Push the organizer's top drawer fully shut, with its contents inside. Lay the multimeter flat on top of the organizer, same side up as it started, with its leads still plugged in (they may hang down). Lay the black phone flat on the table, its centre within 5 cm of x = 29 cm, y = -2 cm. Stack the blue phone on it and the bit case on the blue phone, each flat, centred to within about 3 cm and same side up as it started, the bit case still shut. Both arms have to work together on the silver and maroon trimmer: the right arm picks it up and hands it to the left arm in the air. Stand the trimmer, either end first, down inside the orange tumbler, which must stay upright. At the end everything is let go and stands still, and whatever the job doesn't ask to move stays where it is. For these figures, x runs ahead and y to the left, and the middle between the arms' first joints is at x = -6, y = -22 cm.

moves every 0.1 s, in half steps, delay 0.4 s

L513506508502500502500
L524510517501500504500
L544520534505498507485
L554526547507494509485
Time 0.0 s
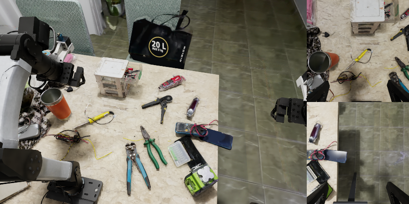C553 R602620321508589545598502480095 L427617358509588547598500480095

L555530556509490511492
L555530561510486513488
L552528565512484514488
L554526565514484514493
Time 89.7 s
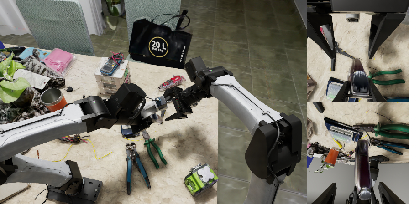C553 R510643345427568496531528409070 L496641337555572542537525410033

R539510497500498488500 L441458506496488501490
R534516500499500490500 L439458504496490501490
R530520500501500490500 L435460506496488501490
R528524502501500490500 L418454514496484501490
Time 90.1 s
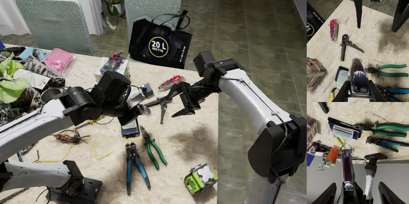C553 R514639344427568495532527409070 L484634341549574546546523414033

R528524504502500488500 L441458506498488500490
R528524504502500488500 L441460502498490500490
R526524501501500490500 L437464504496490501490
R520522501499500490500 L420462510496486503490
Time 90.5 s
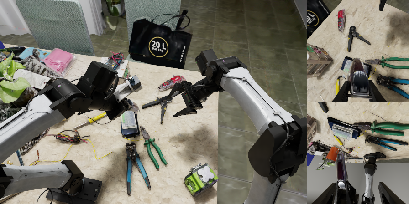C553 R515638343427568494532527409070 L473631344542577548553522418033

R512518498499500492500 L441466504498490502490
R504510499 L445470501496492501490
R502506498 L439476502494492503490
L422472510494486503490
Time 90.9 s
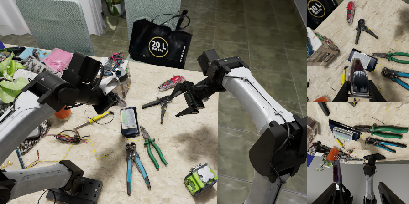C553 R518640344429570495533527410070 L462627347536579550560521423033

L445476507496492503490
L449480504494494503490
L443482505494494503490
L426480511494488503490
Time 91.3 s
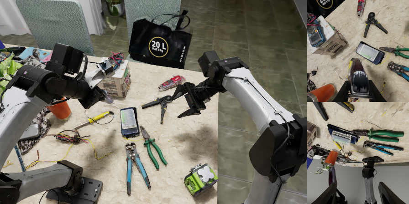C553 R519641344431572495534526410070 L450623350529581551567521429033

L447482505496492501490
L451484504496494501490
L445484505494492501490
L426482511494486503490
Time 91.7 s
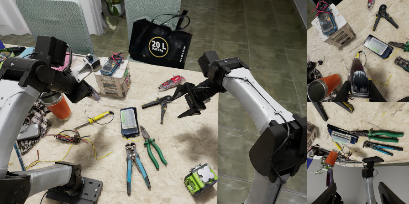C553 R519641344431572495534526410070 L439622352522584550572521434033

L448484509496492501490
L451490506496492501490
L445490507496492501490
L426488513496486501490
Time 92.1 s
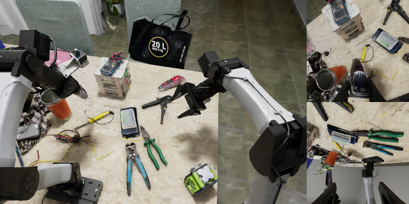C553 R519641344431572495534526410070 L428620355515586549577521439033

L446490509498490502490
L450492510496490501490
L449494507496490501490
L440492512496488503490
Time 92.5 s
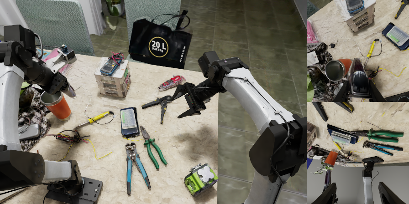C553 R519641344431572495534526410070 L417620357509588547581522445033

L442496511496488503490
L455496506496490503490
L461494503498490504490
L468494500498492504490
